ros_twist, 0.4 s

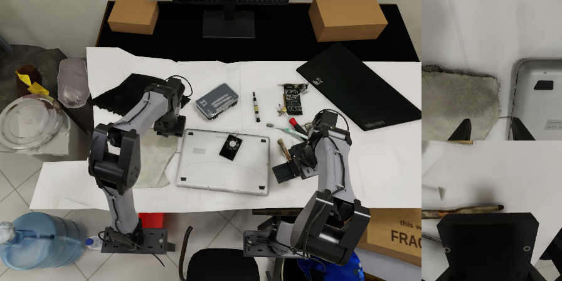R 237 -306 93, 4 -1 -100, -94 -34 -3, 57. L 363 128 54, -2 0 -100, -8 -100 0, 44. Camera -41 -26 899, 41 2 -91, 3 -100 -1

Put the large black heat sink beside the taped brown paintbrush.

right_twist: {linear: {x: -0.014, y: -0.117, z: -0.021}, angular: {x: 0.01, y: 0.01, z: 0.08}}
right_gripper: {position: 0.040}
left_twist: {linear: {x: 0.000, y: 0.000, z: 0.000}, angular: {x: 0.00, y: 0.00, z: 0.00}}
left_gripper: {position: 0.043}
